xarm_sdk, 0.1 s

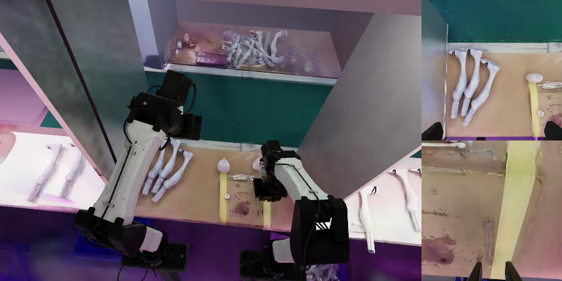R 203 -160 54, -4 0 -100, 9 -100 0, 24. L 284 137 304, 48 0 -88, 0 -100 0, 95. Camera -158 19 902, 57 3 -82, 9 -100 3
right.set_servo_cartesian([203.2, -159.9, 54.1, -179.8, 2.4, 5.4])
right.set_gripper_position(213)
left.set_servo_cartesian([283.7, 136.7, 304.0, 179.7, -28.9, 0.4])
left.set_gripper_position(850)

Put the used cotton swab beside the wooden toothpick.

right.set_servo_cartesian([200.4, -153.7, 53.7, -180.0, 0.8, 5.8])
right.set_gripper_position(220)
